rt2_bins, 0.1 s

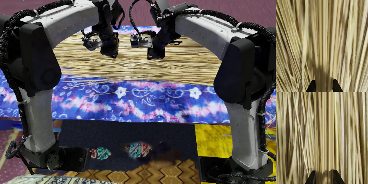R 453 -11 55, 15 36 -92, 99 -1 15, 25. L 454 156 55, 14 -1 -99, 99 -1 14, 24. Camera 37 0 542, 42 5 -91, 7 -100 -3

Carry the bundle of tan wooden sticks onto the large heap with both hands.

0 127 129 128 129 128 128 255 127 128 128 128 129 128 255
